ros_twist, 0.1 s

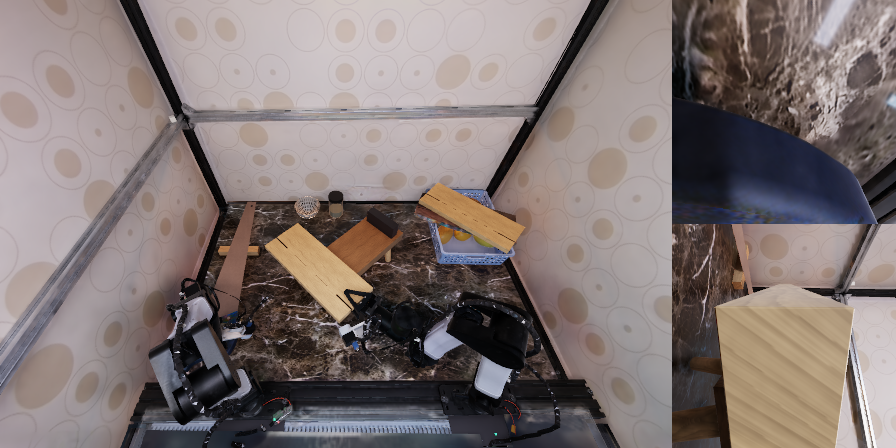R 243 39 140, 62 78 0, 0 0 100, 19. L 126 431 28, -17 14 -98, -91 -39 11, 28. Camera -121 74 891, 65 0 -76, -1 -100 -1

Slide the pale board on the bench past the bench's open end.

right_twist: {linear: {x: 0.000, y: 0.000, z: 0.000}, angular: {x: 0.00, y: 0.00, z: 0.00}}
right_gripper: {position: 0.000}
left_twist: {linear: {x: 0.003, y: -0.001, z: 0.002}, angular: {x: 0.00, y: 0.00, z: 0.00}}
left_gripper: {position: 0.000}
